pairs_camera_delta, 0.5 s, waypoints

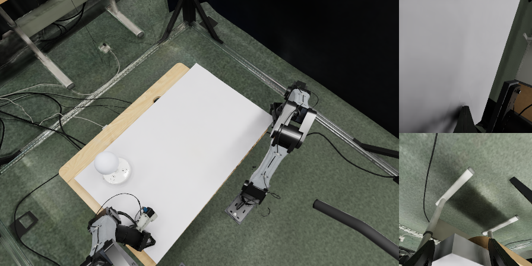R 348 -59 1159, -18 34 92, 4 94 -34, 64. L -181 422 940, 62 48 62, 70 0 -71, 0. Camera 1042, 0 -38 -92

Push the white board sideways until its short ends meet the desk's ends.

R: position x=-33 y=+29 z=-2 rotation rx=-3.1 ry=-4.9 rz=-0.2 grip=-1 | L: position x=-5 y=+34 z=-4 rotation rx=-3.8 ry=+0.6 rz=+2.2
